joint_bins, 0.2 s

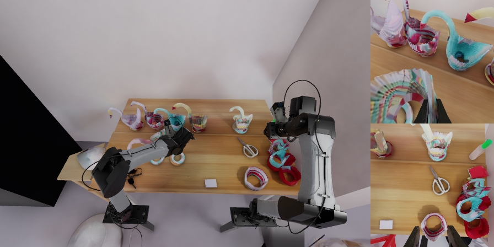R joints -12 78 101 -83 -7 -12, 283 -347 332, 51 2 -86, 4 -100 0, 36. L joints -45 98 69 -30 -51 -54, 368 123 167, 77 32 -55, 39 -92 1, 12. Camera -120 24 881, 63 1 -78, 2 -100 1

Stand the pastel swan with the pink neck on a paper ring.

128 128 128 128 128 128 102 149 126 126 103 122 102 27
